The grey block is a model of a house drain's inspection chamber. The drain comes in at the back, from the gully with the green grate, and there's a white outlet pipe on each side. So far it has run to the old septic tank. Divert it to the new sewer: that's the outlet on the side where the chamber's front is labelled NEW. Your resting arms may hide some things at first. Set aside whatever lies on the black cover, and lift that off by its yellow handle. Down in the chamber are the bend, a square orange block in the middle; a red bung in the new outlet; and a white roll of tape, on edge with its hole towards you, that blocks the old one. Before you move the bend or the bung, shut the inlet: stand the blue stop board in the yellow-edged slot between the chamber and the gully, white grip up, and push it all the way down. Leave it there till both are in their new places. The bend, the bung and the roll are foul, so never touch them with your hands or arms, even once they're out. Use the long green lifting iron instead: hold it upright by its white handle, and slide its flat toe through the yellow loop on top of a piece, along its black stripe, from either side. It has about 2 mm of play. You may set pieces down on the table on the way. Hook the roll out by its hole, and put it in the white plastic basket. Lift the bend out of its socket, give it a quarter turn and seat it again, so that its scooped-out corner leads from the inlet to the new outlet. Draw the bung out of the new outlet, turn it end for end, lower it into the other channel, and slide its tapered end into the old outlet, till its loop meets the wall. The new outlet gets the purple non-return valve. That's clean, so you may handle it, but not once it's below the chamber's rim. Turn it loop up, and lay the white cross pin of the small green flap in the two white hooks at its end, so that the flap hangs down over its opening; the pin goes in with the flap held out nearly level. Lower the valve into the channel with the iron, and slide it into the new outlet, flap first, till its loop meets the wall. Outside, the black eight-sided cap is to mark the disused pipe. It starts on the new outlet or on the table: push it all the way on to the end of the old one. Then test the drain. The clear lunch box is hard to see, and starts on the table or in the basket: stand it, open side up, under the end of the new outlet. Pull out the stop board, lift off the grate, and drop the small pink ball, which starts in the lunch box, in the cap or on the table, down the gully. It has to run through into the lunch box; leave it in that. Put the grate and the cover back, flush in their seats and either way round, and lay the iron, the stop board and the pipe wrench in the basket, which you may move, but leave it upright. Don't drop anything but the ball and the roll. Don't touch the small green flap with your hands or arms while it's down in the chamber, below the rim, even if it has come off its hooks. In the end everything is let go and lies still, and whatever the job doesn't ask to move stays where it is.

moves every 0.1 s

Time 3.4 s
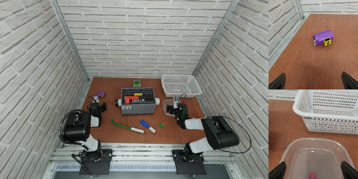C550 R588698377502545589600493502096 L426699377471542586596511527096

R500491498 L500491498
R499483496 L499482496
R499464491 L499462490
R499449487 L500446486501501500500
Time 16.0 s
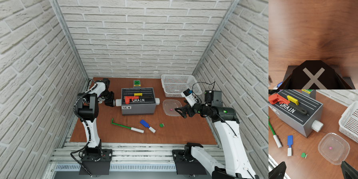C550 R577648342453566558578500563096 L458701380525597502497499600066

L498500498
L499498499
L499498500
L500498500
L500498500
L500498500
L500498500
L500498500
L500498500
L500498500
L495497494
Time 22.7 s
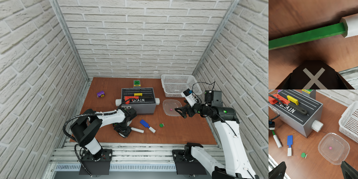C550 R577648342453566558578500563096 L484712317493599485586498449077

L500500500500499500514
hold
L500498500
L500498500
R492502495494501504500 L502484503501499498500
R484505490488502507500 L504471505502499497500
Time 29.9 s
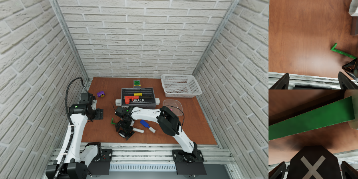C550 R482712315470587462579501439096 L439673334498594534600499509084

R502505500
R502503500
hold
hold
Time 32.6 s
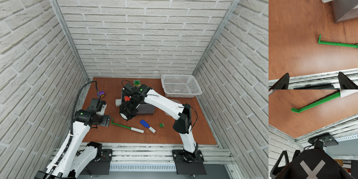C550 R488664333449583478569523431069 L453675328506592538598501481084

R538420538509508515490 L533501515508513500500
R544426539510509514490 L535494520509512499500
R547430539510510513490 L538489524511511498500
R551437539511510512490 L539488524511510497500
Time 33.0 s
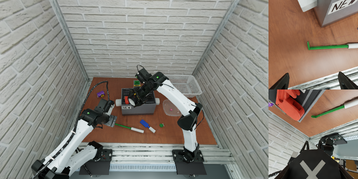C550 R501647349439579493555535424069 L464675331512591540594503465084

R553442538511511511490 L541485525511509495500
R552450533511510510490 L543484525511508494500
R549455529511509509490 L545483525511508494500
R542461523510507508490 L546484523511508494500
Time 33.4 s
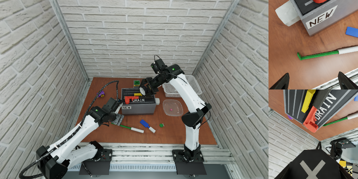C550 R518639364436577508541542419069 L476675335519589542589503454084

R536465519510505507490 L546484522511507493500
R533469516510505506490 L547483521511507493500
R533472515509505506490 L548484520510507492500
R534478515507505505490 L551484518510507492500
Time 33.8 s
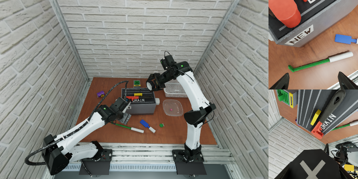C550 R530636372437576516532545417069 L488675338525586544584504446084

R535484516506505504490 L553485517510507492500
R533491518505505503490 L553485515509506491500
R530497521504505503490 L551485515509505491500
R529501524504505502490 L555486513509505490500
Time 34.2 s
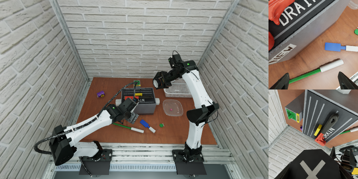C550 R542638379439576521524543413069 L502675340532583545579503439084

R529503528505505503490 L562486512509506490500
R529507528504505502490 L573489509509508489500
R529513526502505502490 L581490507509509488500
R528517523500505501490 L579491504508508488500
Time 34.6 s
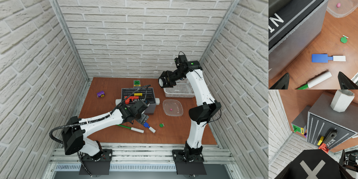C550 R553643386442578525516541410069 L521677340540580544572503431084

R528520521499504501490 L574491502508507487500
R526522518498504501490 L562489502507505487500
R524525516498503501490 L553489502507504488500
R526538512494504501490 L540484504506502489500
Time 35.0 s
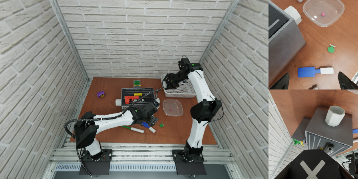C550 R562653389445581523510533406069 L537679338547577544567501426084

R528550511491504501490 L530480505506501490500
R526563503486504502490 L521480505505500491500
R522569497484503502490 L517482505504499493500
R513568489484502503490 L514485504503499494500
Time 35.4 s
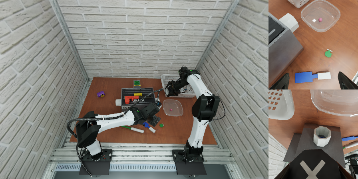C550 R571675387448585509504513401069 L540678339550574545567500425084

R506564486485501503490 L514486503503500494500
R492554490490500503490 L512489502503500495500
R481547496495499503490 L512490502503500495500
R477536502 L511491502502500496500
